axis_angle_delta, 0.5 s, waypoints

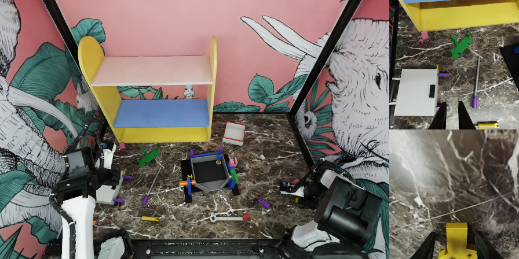R 187 -433 14, 0 -1 -100, 92 -38 0, 47. L 238 334 222, 64 -7 -77, -11 -99 0, 14. Camera -112 36 878, 64 0 -77, -1 -100 0

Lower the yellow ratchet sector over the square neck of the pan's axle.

right gripper: 0.0
left position: 0.0 0.0 0.0; rotation: 0.54 0.65 0.53 0.1; gripper: 1.3
